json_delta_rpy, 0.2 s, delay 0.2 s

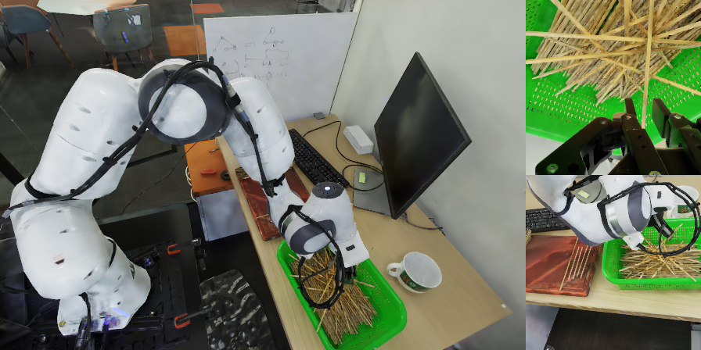R 629 -155 132, 29 -34 -89, 76 65 0, 24. Camera 249 -327 875, 25 62 -74, 95 -31 6

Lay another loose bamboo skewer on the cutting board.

{"arm": {"position": {"x": 0.5, "y": -0.3, "z": -0.7}}}
